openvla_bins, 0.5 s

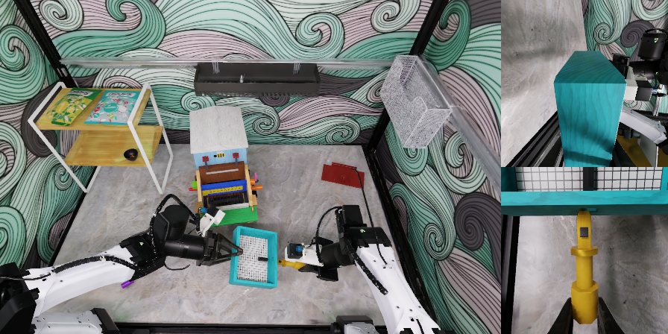R 140 265 773, -58 43 69, 3 -83 55, 22. L -39 221 730, 94 22 27, 35 -49 -80, 39. Camera 885, 0 -65 -76

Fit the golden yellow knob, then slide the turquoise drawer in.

128 128 128 128 128 128 1 128 128 128 129 129 128 0
